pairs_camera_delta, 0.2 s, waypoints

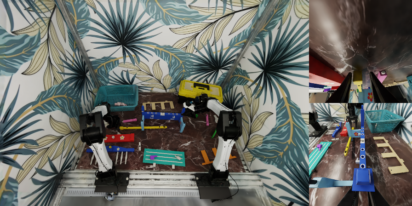R 214 80 940, -87 28 41, 5 -78 63, 18. L -277 186 964, 32 59 74, 4 -79 61, 42. Camera 893, 2 -63 -78

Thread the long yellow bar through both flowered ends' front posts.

R: position x=+0 y=+0 z=+0 rotation rx=+0.0 ry=+0.1 rz=+0.0 grip=-18 | L: position x=+5 y=+7 z=+0 rotation rx=-0.9 ry=+0.0 rz=-0.1 grip=-1
